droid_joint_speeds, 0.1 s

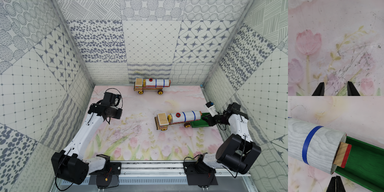R joints -35 79 60 -59 -38 -56, 282 -373 151, 48 40 -78, 46 -87 -16, 0. L joints -14 71 69 -58 0 1, 297 230 204, 45 -14 -88, -28 -96 1, 33. Camera -112 59 894, 63 -1 -78, -1 -100 0

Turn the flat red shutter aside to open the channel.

[0.13, 0.12, 0.12, 0.09, 0.04, 0.17, 1.00, 0.00, 0.00, 0.00, 0.00, 0.00, 0.00, 0.61]
